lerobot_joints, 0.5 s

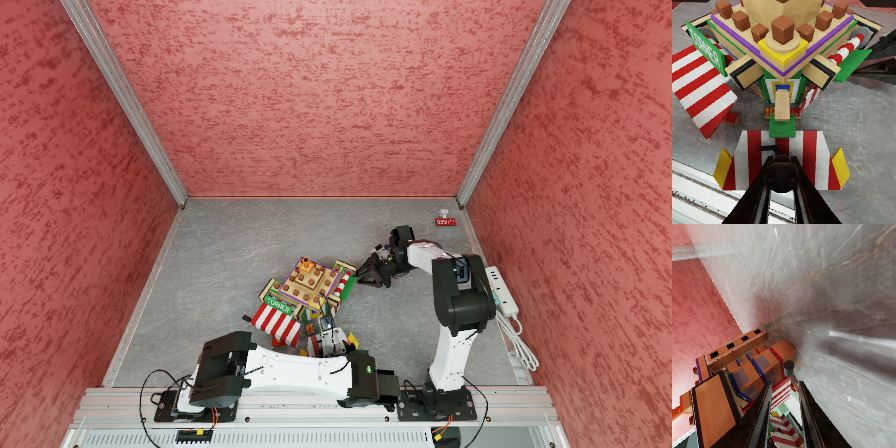R joints 8 111 66 -35 -53 31, 341 -121 56, 0 80 -60, -30 -57 -77, 27. L joints -90 119 94 -84 -43 -115, 116 -28 111, 69 23 -69, 31 -95 -1, 20. Camera -122 -36 893, 63 -1 -77, -1 -100 1
{"right_j1.pos": 7.6, "right_j2.pos": 110.7, "right_j3.pos": 66.3, "right_j4.pos": -34.6, "right_j5.pos": -52.8, "right_j6.pos": 31.0, "right_grip.pos": 29, "left_j1.pos": -89.9, "left_j2.pos": 119.1, "left_j3.pos": 94.5, "left_j4.pos": -83.8, "left_j5.pos": -43.3, "left_j6.pos": -115.1, "left_grip.pos": 21}

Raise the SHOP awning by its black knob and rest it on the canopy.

{"right_j1.pos": 9.8, "right_j2.pos": 112.0, "right_j3.pos": 63.8, "right_j4.pos": -26.9, "right_j5.pos": -51.8, "right_j6.pos": 35.5, "right_grip.pos": 30, "left_j1.pos": -89.9, "left_j2.pos": 119.1, "left_j3.pos": 94.5, "left_j4.pos": -83.8, "left_j5.pos": -43.3, "left_j6.pos": -115.1, "left_grip.pos": 5}
